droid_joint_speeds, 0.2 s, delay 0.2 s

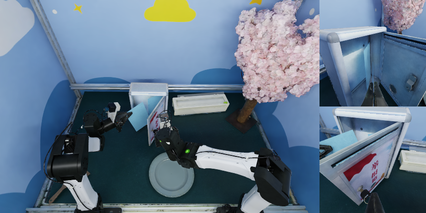R joints 59 95 62 3 39 19, 327 35 209, 88 26 -39, 28 -96 0, 0. L joints 5 103 40 65 60 -3, 412 189 203, 56 -83 2, -83 -56 0, 1. Camera -125 56 895, 64 -2 -76, -1 -100 1

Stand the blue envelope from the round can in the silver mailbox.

[0.00, 0.00, 0.00, 0.00, 0.00, 0.00, 1.00, 0.00, 0.01, 0.02, -0.02, 0.01, 0.00, 1.00]
